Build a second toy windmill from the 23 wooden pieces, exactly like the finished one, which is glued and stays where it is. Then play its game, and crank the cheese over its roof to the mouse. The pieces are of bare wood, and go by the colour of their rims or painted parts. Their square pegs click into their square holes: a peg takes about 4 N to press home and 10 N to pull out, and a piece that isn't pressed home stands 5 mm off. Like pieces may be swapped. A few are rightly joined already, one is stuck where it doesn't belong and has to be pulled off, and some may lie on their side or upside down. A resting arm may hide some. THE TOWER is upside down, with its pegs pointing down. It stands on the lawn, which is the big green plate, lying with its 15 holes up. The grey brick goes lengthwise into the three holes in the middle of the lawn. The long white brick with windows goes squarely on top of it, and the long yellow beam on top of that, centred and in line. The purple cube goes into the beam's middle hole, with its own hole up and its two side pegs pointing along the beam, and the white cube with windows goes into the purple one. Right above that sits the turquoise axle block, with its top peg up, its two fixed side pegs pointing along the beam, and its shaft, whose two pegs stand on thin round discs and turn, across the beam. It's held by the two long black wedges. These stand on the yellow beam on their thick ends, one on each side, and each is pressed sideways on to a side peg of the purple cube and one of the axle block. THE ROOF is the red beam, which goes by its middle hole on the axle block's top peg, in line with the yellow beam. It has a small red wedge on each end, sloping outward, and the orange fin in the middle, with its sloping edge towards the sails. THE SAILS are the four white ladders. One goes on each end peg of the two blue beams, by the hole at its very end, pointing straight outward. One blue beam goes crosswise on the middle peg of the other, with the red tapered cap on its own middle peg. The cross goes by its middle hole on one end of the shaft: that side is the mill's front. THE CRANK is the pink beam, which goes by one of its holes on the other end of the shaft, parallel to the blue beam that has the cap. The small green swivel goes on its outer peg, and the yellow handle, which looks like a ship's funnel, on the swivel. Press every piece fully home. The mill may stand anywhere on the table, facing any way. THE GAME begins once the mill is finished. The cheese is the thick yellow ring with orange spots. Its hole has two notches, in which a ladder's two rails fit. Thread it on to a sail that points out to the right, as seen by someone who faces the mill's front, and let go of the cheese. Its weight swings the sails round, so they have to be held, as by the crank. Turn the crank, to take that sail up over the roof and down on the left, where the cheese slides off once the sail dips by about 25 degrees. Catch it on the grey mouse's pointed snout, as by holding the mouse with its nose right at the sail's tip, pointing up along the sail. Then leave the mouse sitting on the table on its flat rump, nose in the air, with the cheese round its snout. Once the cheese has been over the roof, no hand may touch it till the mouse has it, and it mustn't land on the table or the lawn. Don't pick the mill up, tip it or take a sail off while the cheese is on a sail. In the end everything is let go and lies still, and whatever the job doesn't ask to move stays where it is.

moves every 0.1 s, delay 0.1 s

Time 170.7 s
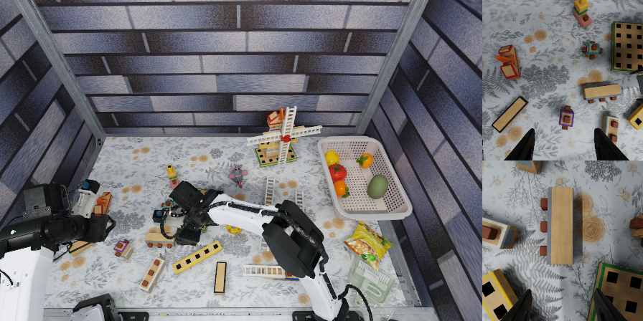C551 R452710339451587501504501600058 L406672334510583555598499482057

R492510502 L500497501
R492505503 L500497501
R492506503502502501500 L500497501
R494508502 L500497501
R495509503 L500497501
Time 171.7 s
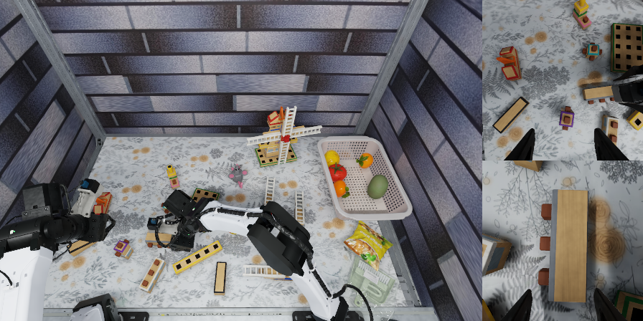C551 R447717339450587500502501600058 L406671334510583555598500482057

R501500504
R502500505501503499500
R502501504501503499500
R502501504501502499500
R502501504501503499500
R502501504501503498500
R502501504501502498500
R503502504501502498500
R504503503500503498500
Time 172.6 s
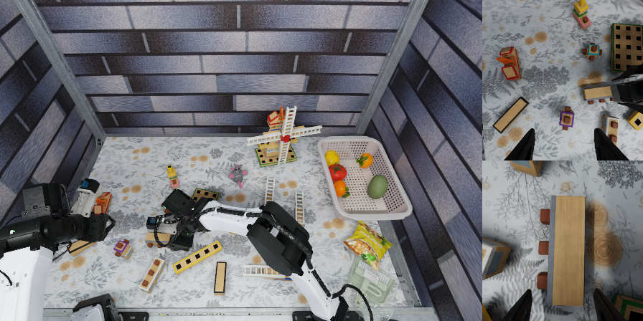C551 R446716339449586501502501600058 L406671334510583555598500482057

R505504502500503498500
R505504502500503498500
R505504502500503498500
R505504502500503498500
R505504502500503498500
R505504502500502498500
R505504502
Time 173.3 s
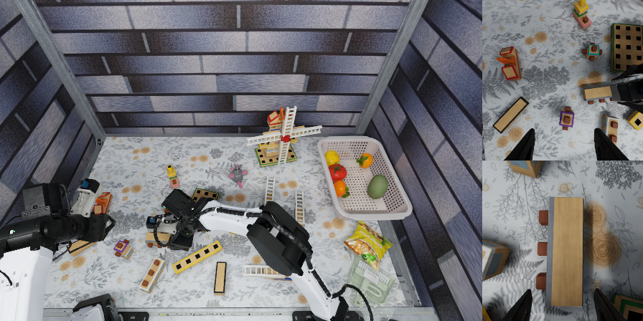C551 R446716339450586501503501600058 L406671334510583555598500482057

R505504501
R504504501
R504504501
R504503501
R504503501
R504504501
R504504501
R504503501
R504504501
R504504501
R504503501
R504504501
R504504501
R504503501
R504504501
R505504501500501499500
R505505501500502501500
R505505501
R504502501
R501496503
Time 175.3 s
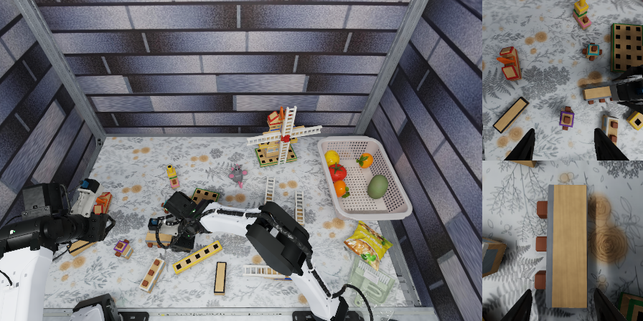C551 R447718339450587501504501600058 L406671334510583555598500482057

R501495504
R502496503
R502495502
R502495502
R502495502
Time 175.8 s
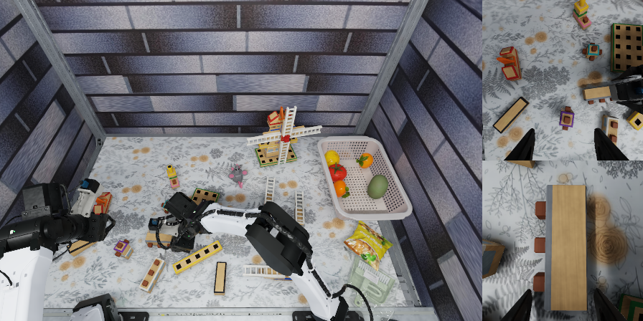C551 R447719339450586501505501600058 L406671334510583555598500482057

R502495502
R502494502
R502495502
R502494502
R502495501
R502495501
R501494501
R501494502
R501494502
R501494502
R501494502
R501494502
R501494501
R500494501
R500494501
R500496500
R501496500
R501496500
R501496500
R500496500
R501497500
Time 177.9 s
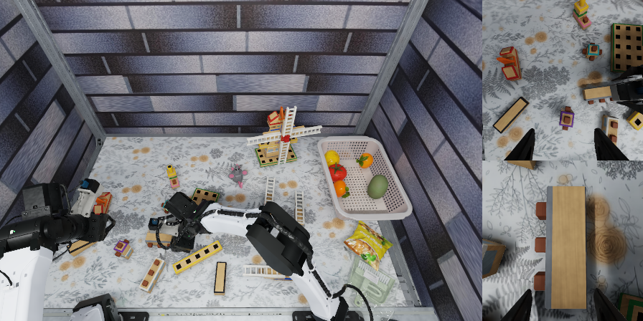C551 R447718339449586502505501600058 L406671334510583555598500482057

R501497500
R501498500
R501498500
hold
R501498500500499499460
R501499500500499499460
R501499500500500500460
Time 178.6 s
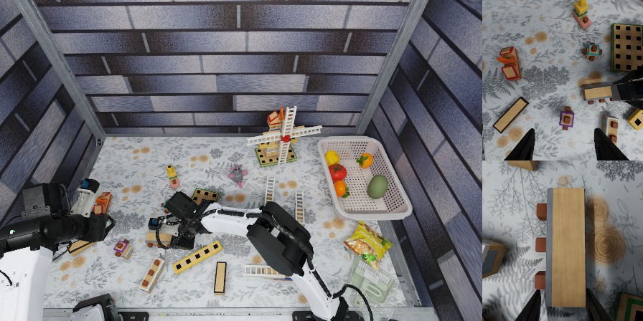C551 R447718339449586502505501600031 L406671334510583555598500482057

R500499500500500500470
R500499500500500500470
R500499500500499500470
L500500500499498497500
L500501500498496494500
L504498502496492485500
L507497503493487477500
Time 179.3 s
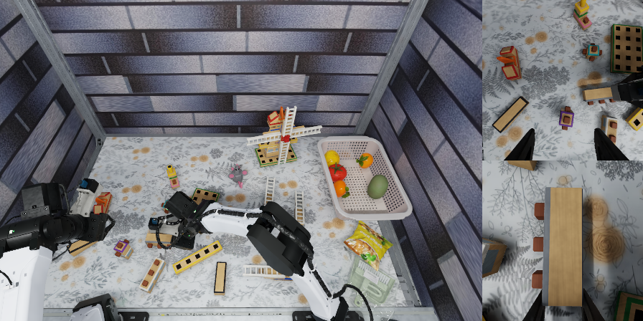C551 R447718339449586502505501600031 L406671335512583555599496485057

L524486516491484469508
L540477527489482465508
L555466538489481464505
L560462542488479464500
L558461541489478466500
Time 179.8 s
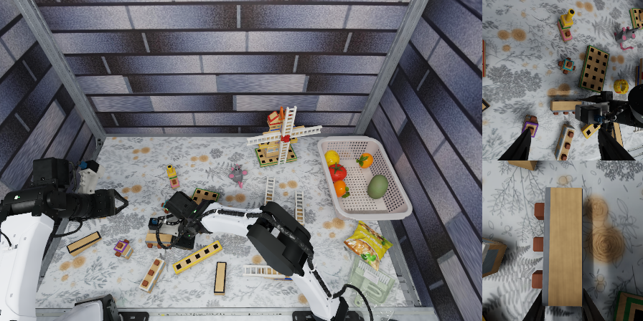C551 R447718339449586502505501600031 L420662347534581547592460504065

L554463542488477468500
L545471537489479470500
L538477533489480472500
L525489522492485479500
L517496516495489485500
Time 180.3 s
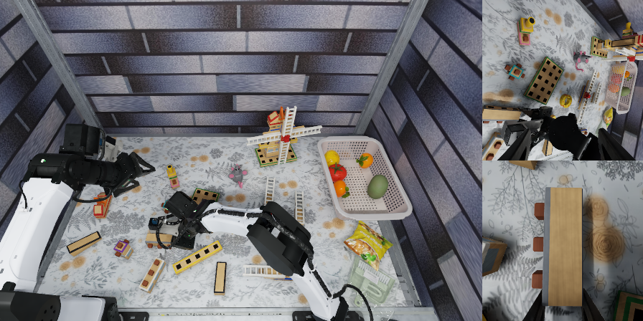C551 R448718339449586502504501600031 L437652360549574546570435529065

L511501512498494491500
L510505510499496495500
R499493500 L508507507499498497500
R499486500 L505509505
R499475502 L502508504
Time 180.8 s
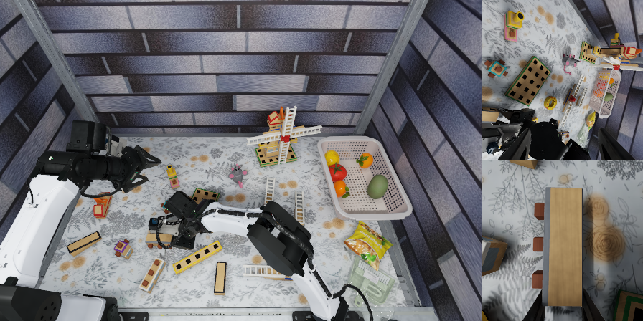C551 R448717339450587501504501600031 L440651363552570549564430533065

R499464505 L501508504
R506460528498504506490 L501508503
R515463549494507509490 L501508503
R524471569491509510490 L501508502
R528478576489509510490 L501508502
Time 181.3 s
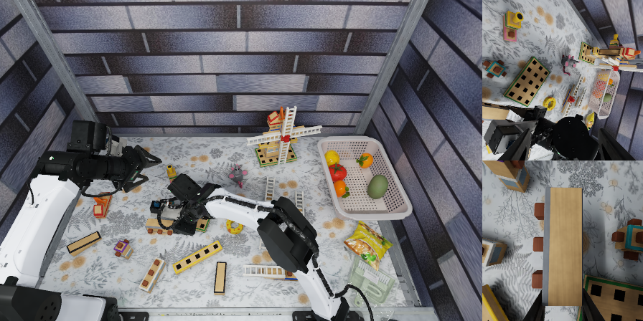C551 R452702353444583503512504599031 L440651363552570549563430533065

R526480567486508511490 L501508502
R525486555482507511490 L501508502
R523480529479507511490 L501508503
R518469510478508513490 L501507502
R507457485475511516490 L501504502
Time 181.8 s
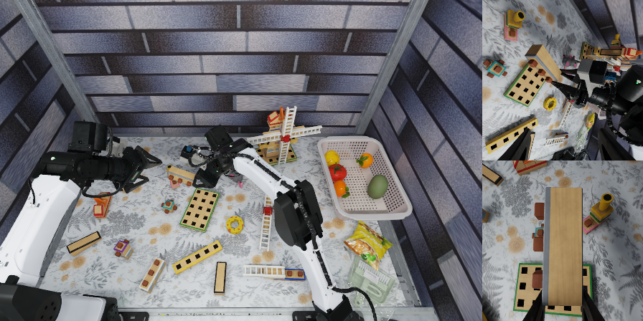C551 R466687381432573504527519594031 L440652363552571548563430534065

R496446471474513519490 L501502501
R481444461477515520490 L501502501
R469447460481515521490 L501502501
R460463465484513520490 L501502501
R457477471485512518490 L501502501
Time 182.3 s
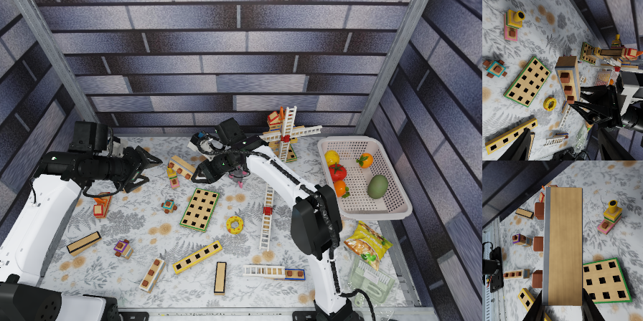C551 R463670368419559501536549580031 L440652364552570548563430534065

R465487483487511515490 L500503501
R474489492490510513490 L500502501
R482487498495508511490 L500502501
R487486501498506509490 L500502500
R490487501500504507490 L500502500
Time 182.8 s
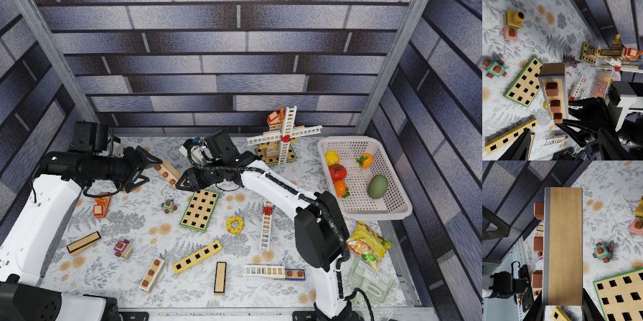C551 R455668363414550502539564567031 L440652364552570548563430534065

R491490500501502505490
R492494499502501504490 L500502500
R493496498502500503490
R493497498503500503490
R493497498503500503490
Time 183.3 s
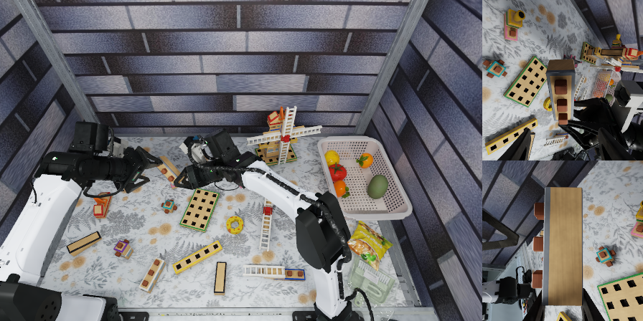C551 R455667363413549503539565566031 L440653364552571548563430534065

R493497498503500503490
R493496497502500503490
R493496497503500503490
R493496497503500503490
R493496497503500503490
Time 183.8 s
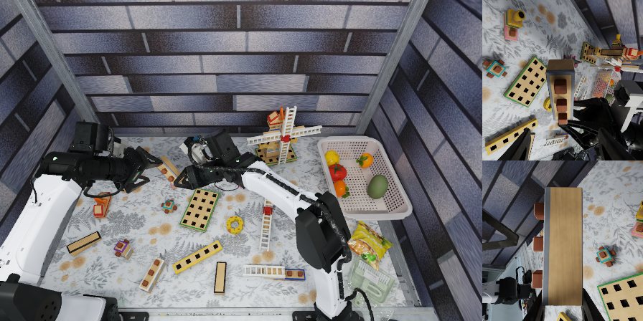C551 R455667363413548503538565565031 L440653364552571548563430534065

R493495498503500503490
R493496498503500503490
R494496498503500502490
R494496498503500502490
R494496498503500502490
R494496498503500502490
R494496498503500502490
R494496498502500502490
R496498500
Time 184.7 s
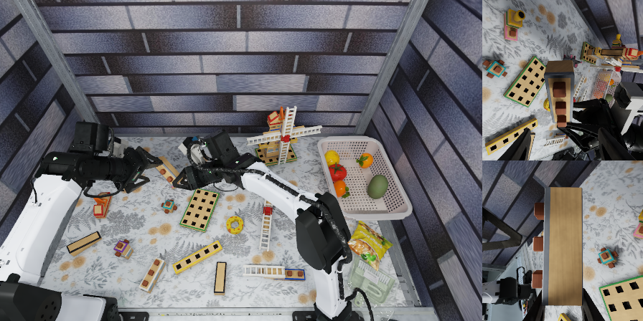C551 R453666362412547503537565567031 L440653364552571548563430534065

R498499502
R500500502
R500501502
R500501502
R500501502 L505508506
R500501502 L510514511500500499500
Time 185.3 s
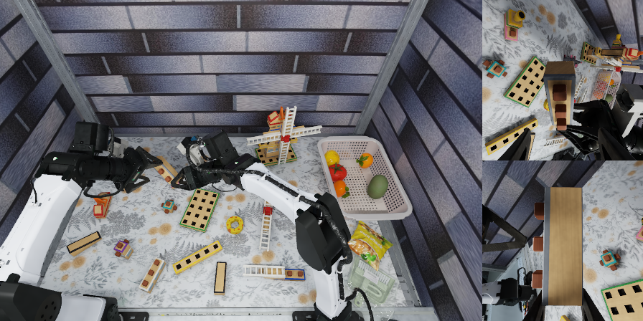C551 R453666362411546503537565567031 L440653364552571548563430534065

R500501502 L512518514
R500501502 L508512513
L505508512501499498500
R500501502 L505505511
R500501501 L506507510
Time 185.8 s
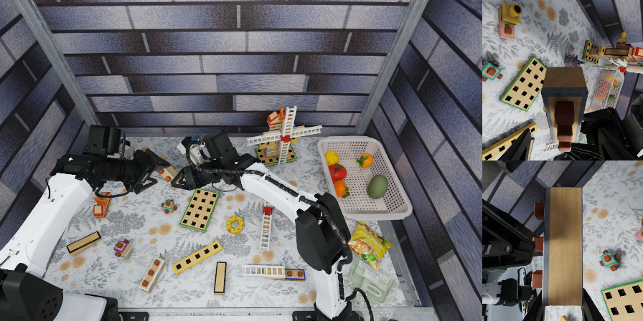C551 R453666362411546504536565567031 L444659367553571547563430535065

R500502501 L506508509
R500502501 L505507509
L504505509500499498500
L504505508
L504506507
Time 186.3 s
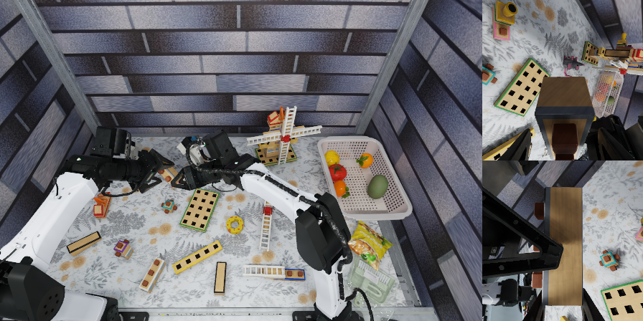C551 R453666363411546504537565567031 L446662370553570547562429535065

L503504505
L502502504
L501500503
L501500502
hold
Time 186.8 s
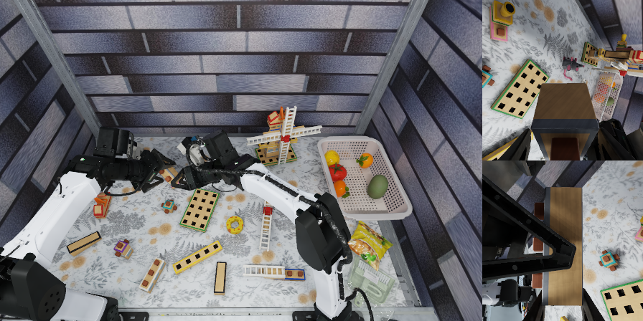C551 R453666363411546504537565567031 L447663371554570547561429535065

hold
hold
hold
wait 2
L500500500500500500460
L500500500500500500460
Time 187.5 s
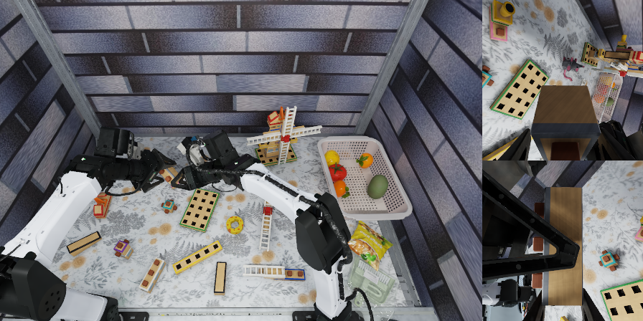C551 R453666363411546504537565567031 L447663371554570547561429535047

L500500500500500500460
L500500500500500500470
L500500500500500500470
L500500500500500500470
hold
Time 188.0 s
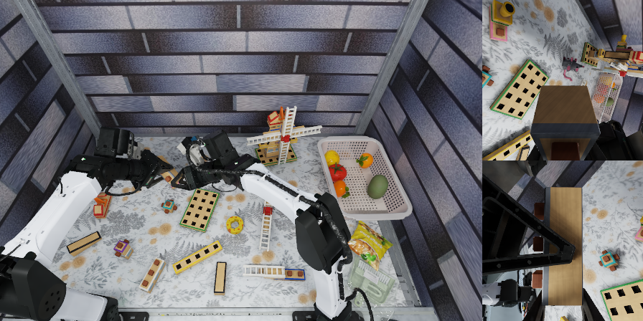C551 R453666363411546504537565567031 L447663371554570547561429535031

hold
hold
hold
R500500500500500500528
R500500500500500500528
R500500500500500500525
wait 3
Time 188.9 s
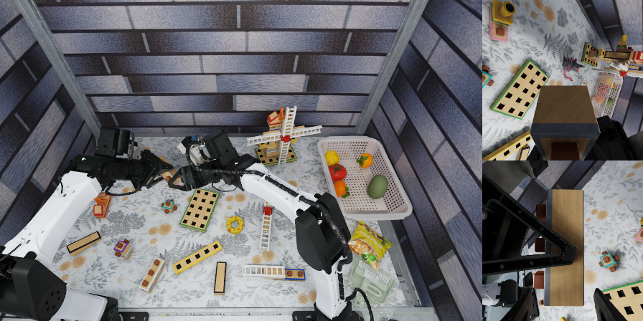C551 R453666363411546504537565567058 L447663371554570547561429535031

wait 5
R507498499 L500499499500502501490
R512495499 L500499499499504502490
R527488498 L499498498496509507490
R538481497 L499497497494513510490
R560485493502505494500 L497497491492520515490
R573492487503510489500 L495502480489525519490
R582504478502513484500 L489520453485530525490
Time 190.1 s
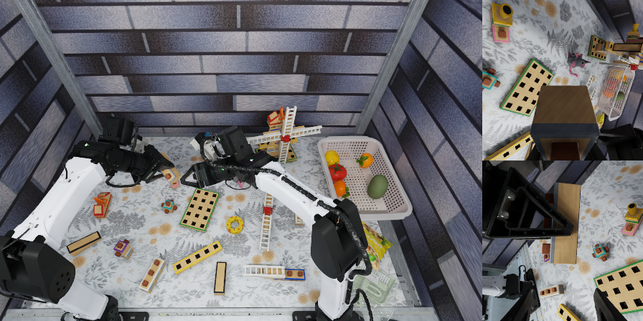C551 R469660360413549510543562565058 L447662373551578535573439529031

R585512479503515481500 L484536428481534528490
R587519481502516480500 L479547408480534529490
R588524482501517479500 L475548401481533527490
R589525481501516479500 L473542401484530525490
R589524479501515479500 L473536407488528522490
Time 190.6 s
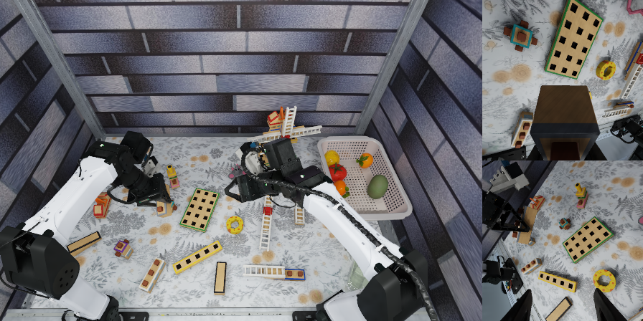C551 R503661352429563531567548556058 L443680344530595498595470506031

R590523478500514480500 L473534415489527521490
R589523476499513480500 L474535420488526521490
R587524475499513480500 L476530434488524521490
R584524472498512479500 L478527445488523521490
R576523473497511480500 L482519465492516516490
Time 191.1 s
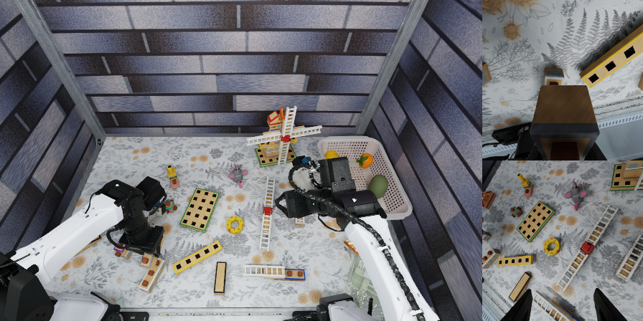C551 R539665344454573550588529539058 L437695315503598479597492475031

R568520475497509481500 L484515479494510511490
R557519477496508483500 L487510490497504507490
R550518479496507485500 L491509494498503504490
R539515483497507486500 L492505495497502504490
R532513486497507487500 L493502494497501503490
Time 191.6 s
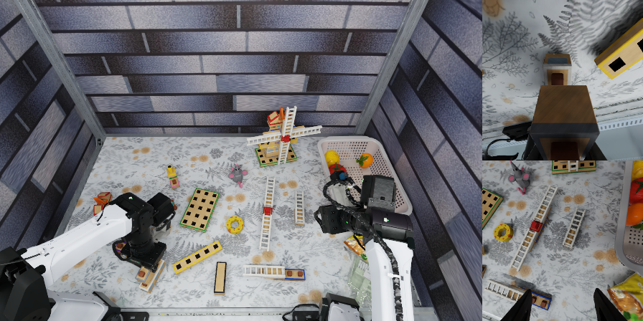C551 R563668337479579557597509522058 L435701312494597478595498468031

R520510491497505490500 L493500494497501503490
R512508494497504493500 L492499493496501503490
R508507497496503496500 L492498492496501504490
R505507498497502498500 L492498492496501504490
R504506499497501499500 L492498491496501504490
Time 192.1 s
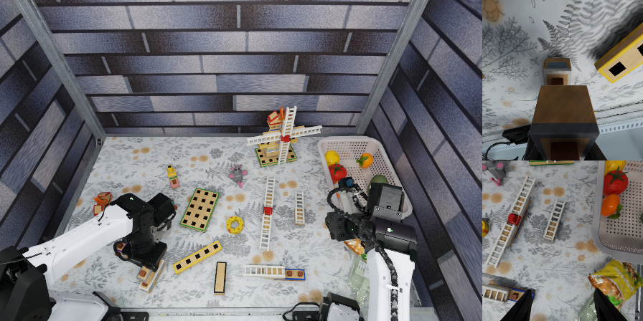C551 R568669335489581558598500518058 L435701312495598479595498468031

R502506499497501500500 L492498491495501504490
R502505500 L492498491495501503490
R502505500 L492498491496501503490
R502505500 L492498491496501503490
R502505500 L492498491496501503490
R501505500 L492497491496501503490
R501505500 L492497491496501503490
R502505500 L492497491496501503490
R501505500 L492497491496501503490
R501505500 L492497491496501503490
R501505500 L492497491496501503490
